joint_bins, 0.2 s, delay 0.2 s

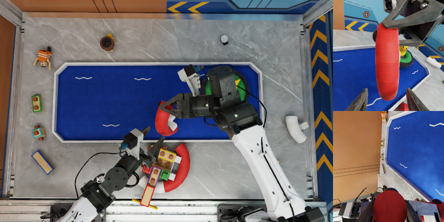R joints 20 109 90 -38 -55 33, 377 -19 204, 2 88 -48, 9 -48 -87, 41. L joints -47 80 28 37 -6 -23, 293 24 157, 74 -62 -26, -52 -77 36, 57. Camera 301 -10 860, 10 -1 -100, 1 -100 1

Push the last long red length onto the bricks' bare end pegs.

128 128 128 128 128 128 0 128 135 133 130 128 129 159
